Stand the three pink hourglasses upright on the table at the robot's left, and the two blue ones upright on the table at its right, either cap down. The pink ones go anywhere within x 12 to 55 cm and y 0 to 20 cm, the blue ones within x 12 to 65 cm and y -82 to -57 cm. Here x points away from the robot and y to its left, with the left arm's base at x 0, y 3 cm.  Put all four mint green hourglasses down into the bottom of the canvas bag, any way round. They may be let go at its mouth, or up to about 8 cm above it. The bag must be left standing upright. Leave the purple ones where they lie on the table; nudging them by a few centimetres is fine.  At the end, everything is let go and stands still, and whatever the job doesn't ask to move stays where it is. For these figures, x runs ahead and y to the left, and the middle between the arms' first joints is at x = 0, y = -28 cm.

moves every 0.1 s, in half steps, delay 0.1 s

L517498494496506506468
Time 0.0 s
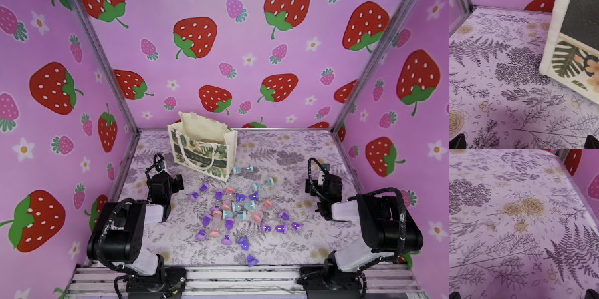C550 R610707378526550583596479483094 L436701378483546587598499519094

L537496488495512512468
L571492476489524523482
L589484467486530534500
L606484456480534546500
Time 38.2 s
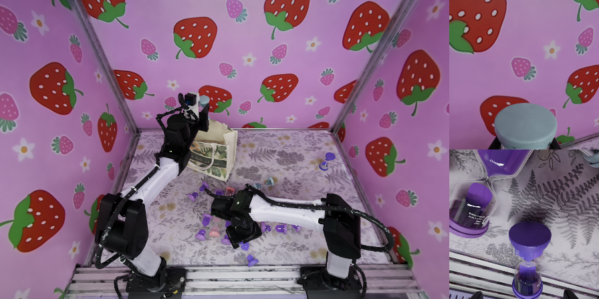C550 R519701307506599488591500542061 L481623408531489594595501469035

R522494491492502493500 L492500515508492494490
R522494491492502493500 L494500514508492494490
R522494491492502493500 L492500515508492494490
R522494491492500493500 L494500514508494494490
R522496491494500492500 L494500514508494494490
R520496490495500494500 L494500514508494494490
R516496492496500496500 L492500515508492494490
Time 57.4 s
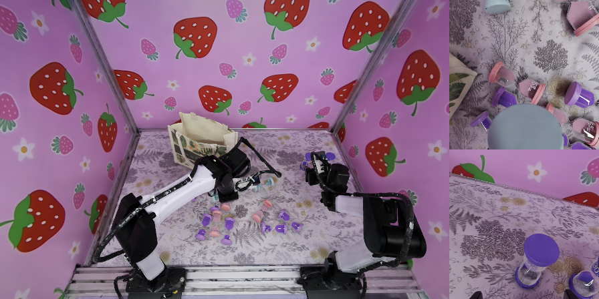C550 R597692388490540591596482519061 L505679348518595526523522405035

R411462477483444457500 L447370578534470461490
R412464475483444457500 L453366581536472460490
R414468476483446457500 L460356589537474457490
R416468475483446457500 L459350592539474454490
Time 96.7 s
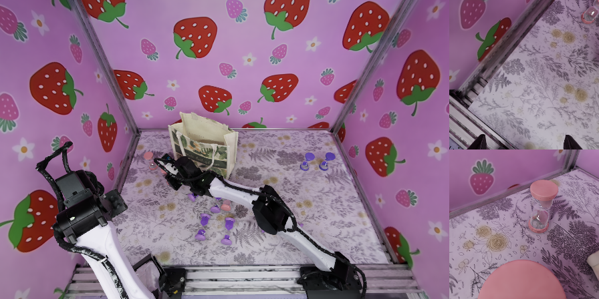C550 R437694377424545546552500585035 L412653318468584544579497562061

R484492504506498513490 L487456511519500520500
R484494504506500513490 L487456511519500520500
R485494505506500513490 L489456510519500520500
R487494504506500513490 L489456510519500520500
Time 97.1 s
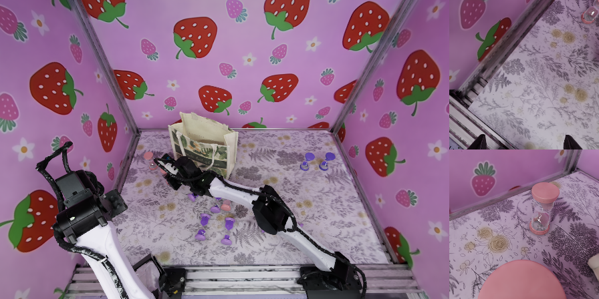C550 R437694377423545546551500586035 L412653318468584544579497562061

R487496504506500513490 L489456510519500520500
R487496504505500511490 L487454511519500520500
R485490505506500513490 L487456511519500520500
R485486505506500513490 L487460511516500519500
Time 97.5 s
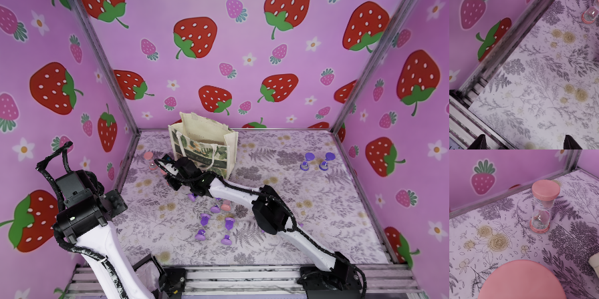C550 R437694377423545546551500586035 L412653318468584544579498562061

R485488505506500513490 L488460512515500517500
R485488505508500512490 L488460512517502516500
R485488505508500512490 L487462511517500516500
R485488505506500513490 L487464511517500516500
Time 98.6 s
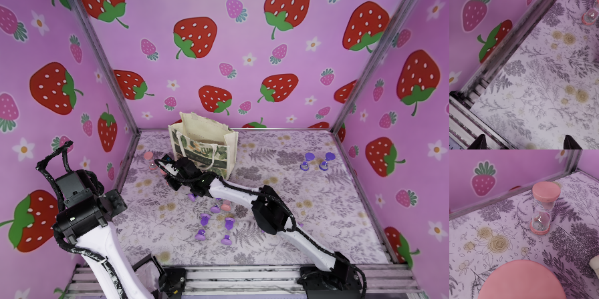C550 R436695377423544546551500586035 L411652318467583545579499562061

R488484504504500509490 L488464512516500514500
R490488503504500509490 L489464510517500516500
R490488503504500507490 L489464510517500516500
R490486503504500507490 L490466512516500514500
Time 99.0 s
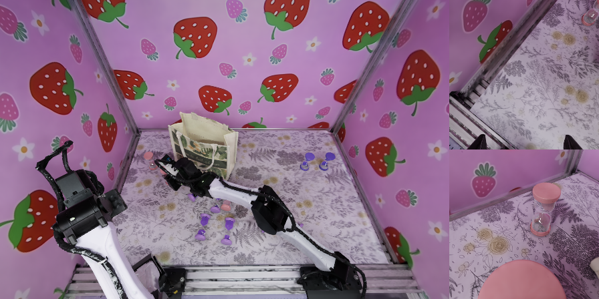C550 R436695377422543546551500586035 L411652318466583545579499562061

R490486503504502507490 L488466512516500514500
R490484503504500509490 L488466512516500514500
R490482503504500509490 L488466512516500514500
R491480504504502509490 L488466512516500514500
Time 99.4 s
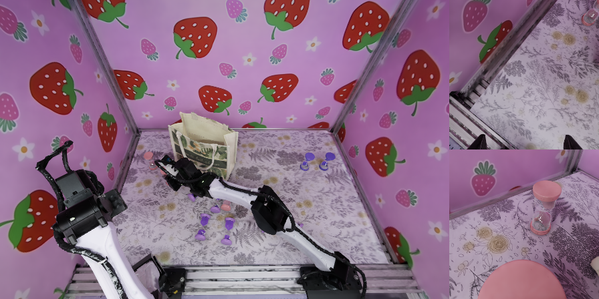C550 R436695377422543546551500586035 L411652318466583545579499562061

R493480504504502509490 L488466512516500514500
R490480503504500509490 L489468510513500513500
R490480503504500509490 L493476508510500511500
R492480502504500509490 L494486505505500506500
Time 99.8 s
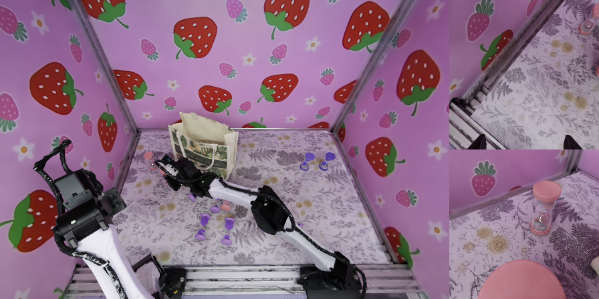C550 R436695377422543546551500586035 L411649319463579549579499562061

R492480502504500509490 L496492504
R493480504504500509490 L497494504
R493482504504500509490 L496494502
R492498502504502509490 L496496502
R493516504504502507490 L497496504
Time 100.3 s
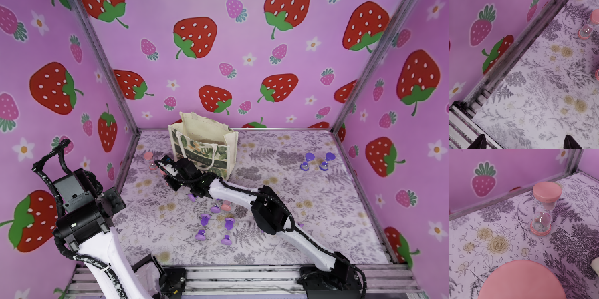C550 R436695377422543546551500586035 L411648319462578550579499562061

R493534504504502507490 L497496504
R493548504504500507490 L497496504
R495552503503502505490 L496496502
R495548503504502507490 L496496502
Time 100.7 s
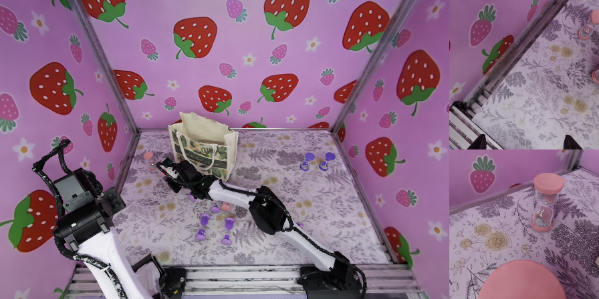C550 R436701377422543546551500586035 L411648319462578550579499562061

R493530504504502509490 L497496504
R491516504505502511490 L497496504
R495520503504502507490 L497496504
R496522502 L497496504
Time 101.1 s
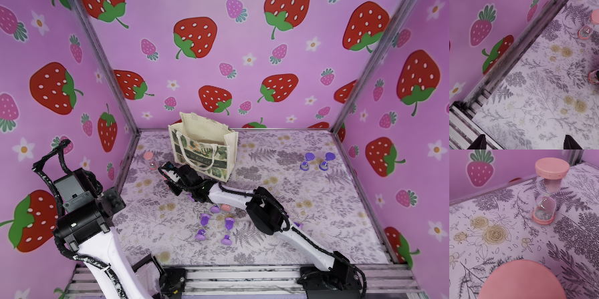C550 R435705377421541547551500586035 L411648319462578550579499562061

R498522501 L497496504
R500522500 L496496502
R502522499 L496496502
R502522499 L497496504
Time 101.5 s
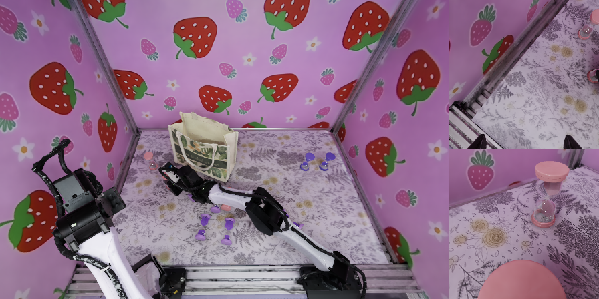C550 R435706377421539547551500586035 L411648319462578550579499562061

R502522499 L497496504
R501522497 L497496504
R502522499 L496496502
R502522499 L497496504
R502522499 L497496504
R502522499 L497496504
R502522499 L496496502
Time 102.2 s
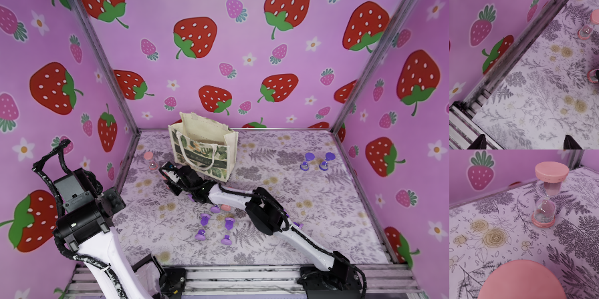C550 R435705377421538547551500586035 L411648319462578550579499562061

R502522499 L496496502
R501522497 L497496504
R503522496 L497496504
R503522496497500495490 L497496504
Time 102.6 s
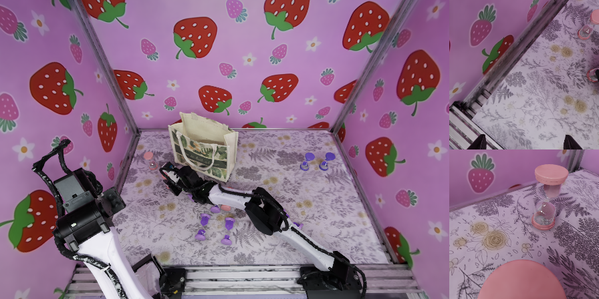C550 R435705378420537547551500586035 L411648319462578550579499562061

R503522496497500495490 L496496502
R504522496496500493490 L497496504
R503522496496500493490 L497496504
R504522496496500493490 L497496504
R504522496496500493490 L496496502
R504522496496500493490 L496496502
R504522496496500493490 L497496504
R503522496496500493490 L497496504
R503522496496500493490 L497496504
R503522496497500495490 L496496502
R505502497497500495527 L497496504
R505486497497500495527 L497496504
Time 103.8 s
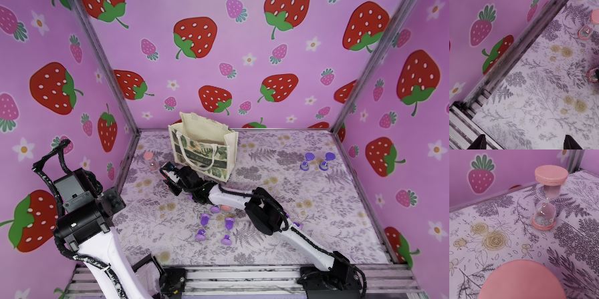C550 R435705378420536548551500586036 L411648319462578550579499562061

R503486496497500495525 L497496504
R499474498 L496496502
R498446501 L496496502
R498420501 L497496504
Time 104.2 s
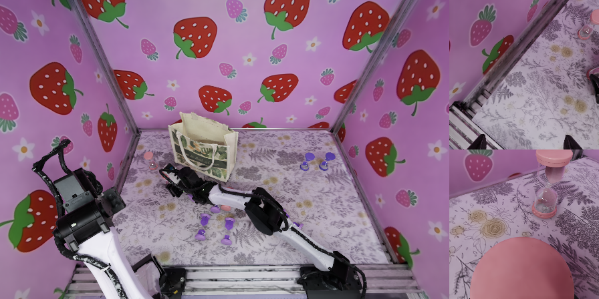C550 R436709377422542546551500586061 L411648319462578550579499562061

R513388494504500507500 L497496504
R524352486504500509500 L497496504
R543324474511494504500 L496496502
R552298470518488505500 L497496504
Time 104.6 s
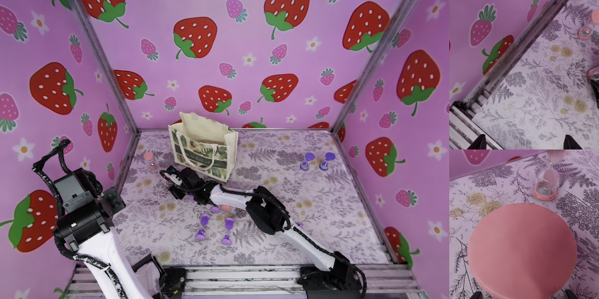C550 R440710374425549544551500586061 L411648319462578550579499562061

R551316468525476492500 L497496504
R550352471528466479500 L497496504
R555398475529460468500 L496496502
R566436472528456457500 L496496502
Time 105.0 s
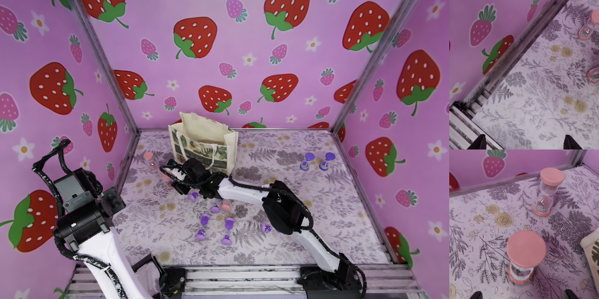C550 R447692370424551541542490590061 L411648319462578550579499562061

R574448465528454453500 L497496504
R577444462528452453500 L497496504
R578438459527450455500 L497496504
R579436461527448455500 L496496502
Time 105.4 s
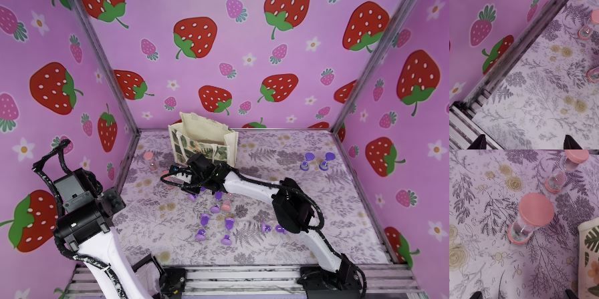C550 R458693366433567531518473595061 L411648319462578550579499562061

R581438464525446456500 L497496504
R581438466525446456500 L497496504
R581434469524444459500 L497496504
R581430469525444461500 L496496502
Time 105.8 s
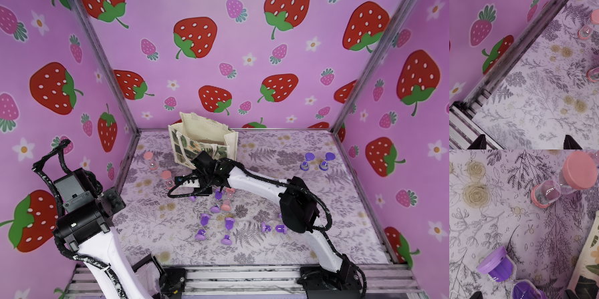C550 R470695361447582522486466593061 L411648319462578550579499562061

R581430473526444462500 L496496502
R582432477525444461500 L497496504
R584436481525444461500 L497496504
R586440484524444459500 L497496504
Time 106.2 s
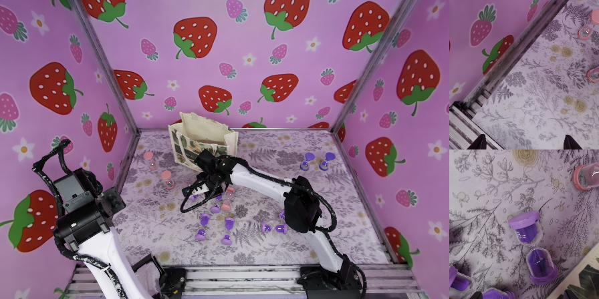C550 R480696357461591515454467582061 L411648319462578550579499562061

R589446485522444460500 L496496502
R587448486522444458500 L497496504
R583448488522444458500 L497496504
R581448491522444458500 L497496504
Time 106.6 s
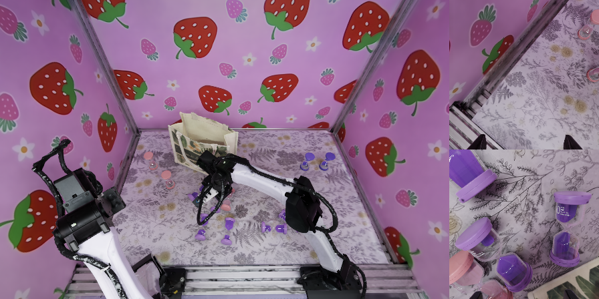C550 R491697355479597513427476564061 L411648319462578550579499562061

R572452491520442459500 L496496502
R565456492520442459500 L496496502
R550460493518446460500 L497496504
R538466492515450463500 L497496504
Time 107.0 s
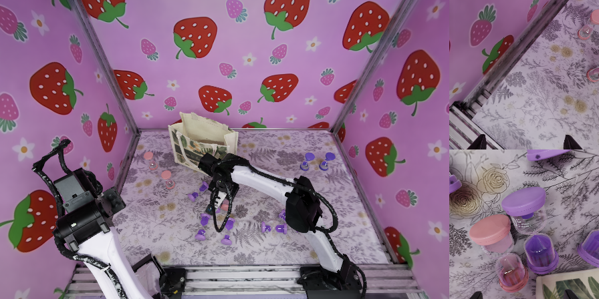C550 R500699355496599516410490542061 L411648319462578550579499562061

R525482492511462472500 L497496504
R520504495508474480500 L497496504
R519514497505484487500 L497496504
R516516496502490490500 L496496502
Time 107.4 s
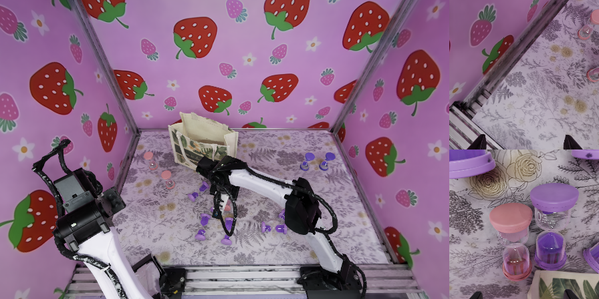C550 R503699354504598521403499526061 L411648319462578550579499562061

R508500498503492496500 L496496502
R504488498504494498500 L497496504
R505484497 L497496504
R505482497 L497496504
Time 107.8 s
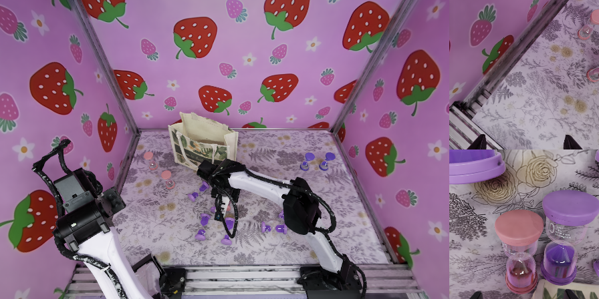C550 R504702354506597522403501524061 L411648319462578550579499562061

R507482496 L497496504
R506482495 L497496504
R506482495 L496496502
R508482494 L496496502
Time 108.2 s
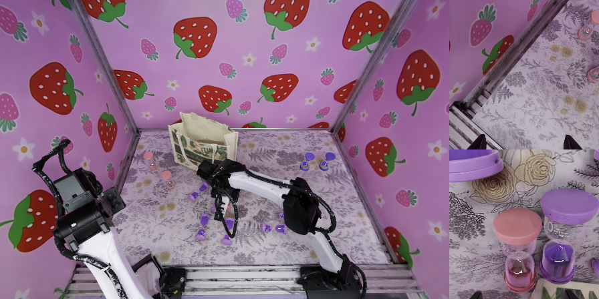C550 R504702354506597522403500524061 L411648319462578550579499562061

R508482494 L497496504
R508482494 L497496504
R508482494 L497496504
R508482494 L496496502
R508482494 L497496504
R508482494 L497496504
R506482495 L497496504
R504484498 L496496502
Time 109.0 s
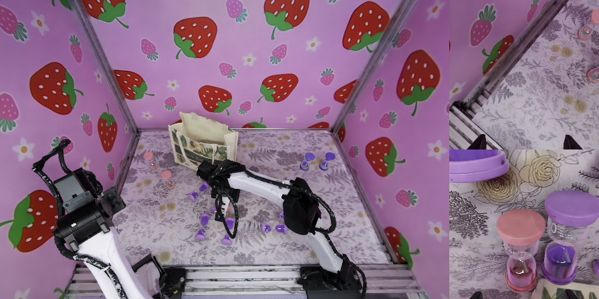C550 R504702354507597522403502522061 L411648319462578550579499562061

R500484500 L496496502
R498484501 L497496504
R498482501 L497496504
R496482502 L497496504
R496482502 L496496502
R496482502 L497496504
R496484502 L497496504
R496484502 L497496504
R496482502 L497496504
R496482502 L497496504
R496482502 L497496504
R496498502502502504481 L496496502
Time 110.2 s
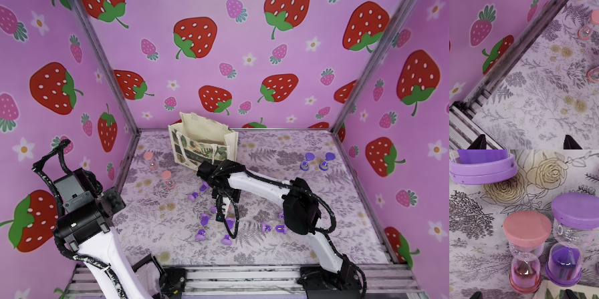C550 R505702353509597522402504522061 L411648319462578550579499562061

R496512500502504504481 L496496502
R497526499502504504489 L496496502
R496534500503504505500 L497496504
R491532504504504507500 L497496504
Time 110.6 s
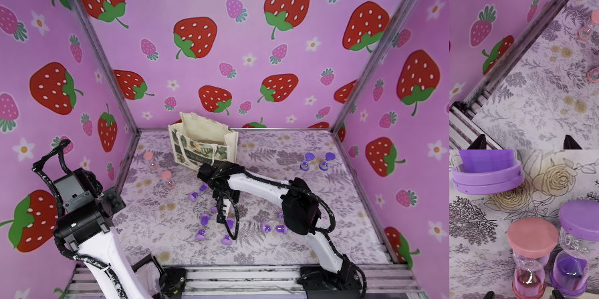C550 R506705352510597521403506522043 L411648319462578550579499562061

R486524507504504509500 L497496504
R485518510505504511500 L496498502
R486520507504504509500
R487522506504504509500
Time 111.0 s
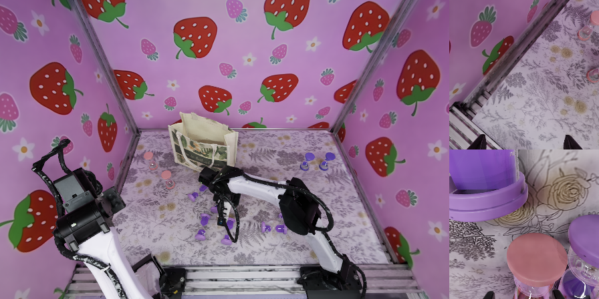C550 R506710352510597521403505522043 L411647319462577550579499562061

R489524505504504507500
R494530505503504505500
R496532504
R492528506503504505500
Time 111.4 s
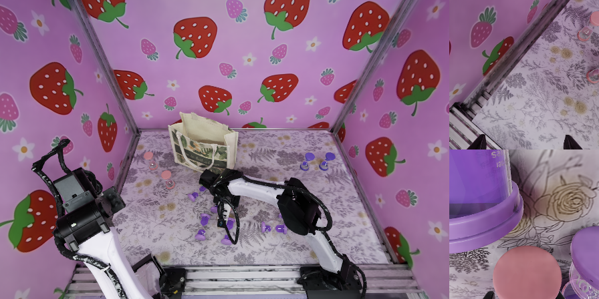C550 R506714352509597522402504522043 L410647319461577551579499562061

R492526506502504504500
R492520506502504504500
R494518505
R496512504
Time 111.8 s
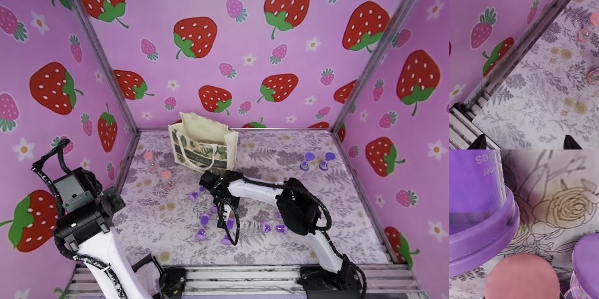C550 R506715352507597523402502522043 L410647319461577551579499562061

R496506504
R496506502
R496506504
R497506504
R496506504
R497508504
R496506504
R496506504
R495508503
R496506504
R497506504
R496508502
R496506504
R496508504
R497508504
R497506504
R497506504
R497506504
R496506504
R497508504
R496506502
R496506504
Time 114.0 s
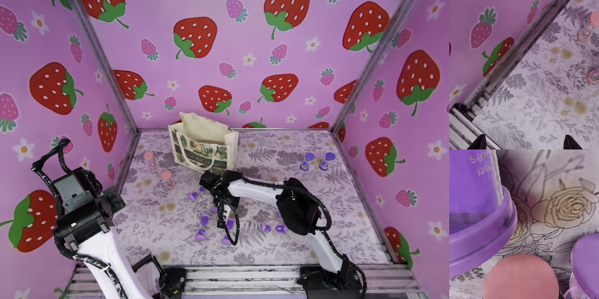C550 R505715352507597523402502522043 L410647320461577551579499561061

R496506504
R497506504
R496508502
R496506502
R496506504499502503460
R497506504499502503460
R496506502499502503465
R496508502499502503465
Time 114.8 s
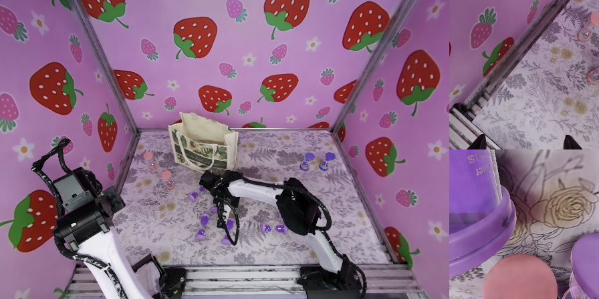C550 R505715353507597523403502522036 L410647320461577551579499561061

R497506504499502503465
R497506504
R497508504
R496488502
R496466502
R495436503499508507490
R491408504497512513490
R479400504495526530490
R470398497490536543490
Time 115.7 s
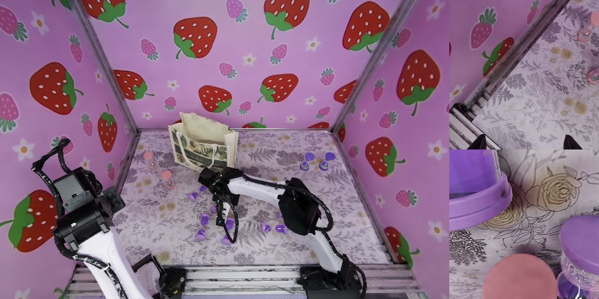C550 R505709353507597522403501524036 L410647320461577551579499561061

R453404495486546552490
R435410499484550557490
R413420501483552560490
R401426498482552563490
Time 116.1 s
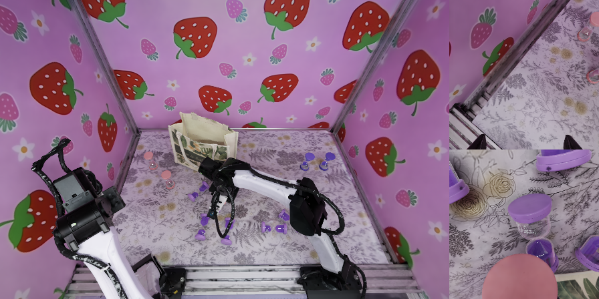C550 R498698352491598518411484542036 L410647320461577551579499561061

R388430500480550563490
R378438502479550566490
R369448505477548567490
R361466504475546566490
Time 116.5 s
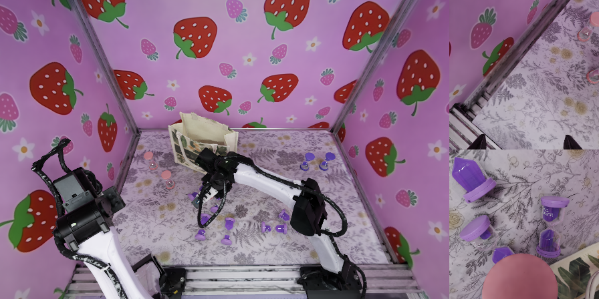C550 R487687353470594517431466564036 L410647320461577551579499561061

R355478505472544565490
R352478509471544568490
R350474512472542570490
R348466518471542572490
